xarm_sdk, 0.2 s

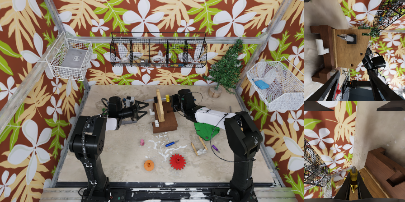R 509 -40 144, 82 34 -47, -47 -8 -88, 14. L 417 113 159, 36 -92 -16, 5 -15 99, 63. Camera -125 85 874, 64 -1 -77, -1 -100 0
right.set_servo_cartesian([509.5, -39.9, 143.8, -117.9, 5.5, -70.4])
right.set_gripper_position(129)
left.set_servo_cartesian([417.2, 113.1, 158.8, 99.4, -0.4, 21.2])
left.set_gripper_position(587)

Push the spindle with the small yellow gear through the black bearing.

right.set_servo_cartesian([505.5, -10.3, 144.7, -116.6, 7.3, -67.7])
right.set_gripper_position(0)
left.set_servo_cartesian([417.2, 113.1, 158.8, 99.4, -0.3, 21.2])
